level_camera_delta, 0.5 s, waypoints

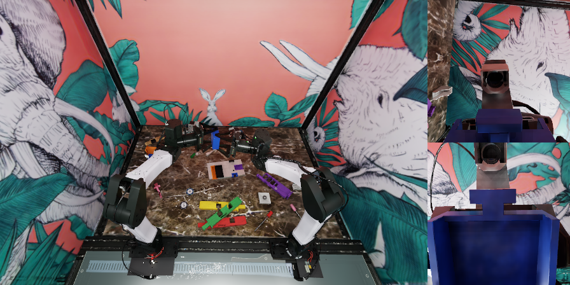R 24 578 491, -98 -5 19, -8 99 -14, 64. L 7 578 524, 94 11 34, 7 -99 12, 78. Camera 874, 1 77 64, 100 -1 0

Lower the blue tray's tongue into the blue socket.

R500500500501500500486 L490499496500500500501
